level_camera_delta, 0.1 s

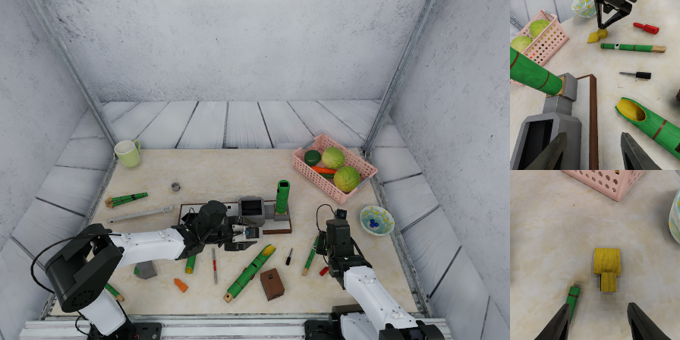R 251 816 398, 16 71 68, 97 1 -23, 53. L -8 773 396, 79 53 29, 3 45 -89, 53. Camera 881, 0 76 65, 100 0 0

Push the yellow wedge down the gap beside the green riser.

R507510496501502500499 L500500500500500500499
